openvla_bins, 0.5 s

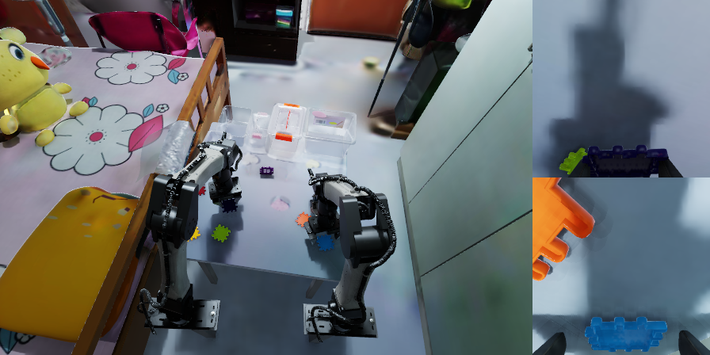R 197 207 966, 7 77 64, 97 -20 14, 81. L -131 86 993, 5 64 77, 97 -21 10, 48. Camera 934, 0 -55 -83

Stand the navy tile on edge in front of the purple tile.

128 128 128 128 128 128 221 166 91 91 216 119 136 101
